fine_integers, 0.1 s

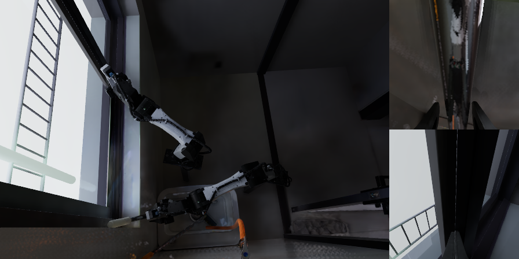R -185 -577 1118, -58 -81 -5, -82 58 2, 0. L 321 -299 854, 37 -83 -41, -90 -43 5, 40. Camera 333 -103 2117, -33 -6 -94, -19 98 0
-18532,-57721,111783,7804,-14787,7148,0,32115,-29905,85419,19018,-11558,11792,4016

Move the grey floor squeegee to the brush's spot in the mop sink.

-22662,-59552,112990,7657,-14471,7382,0,32008,-29994,85124,19029,-11550,11768,3458
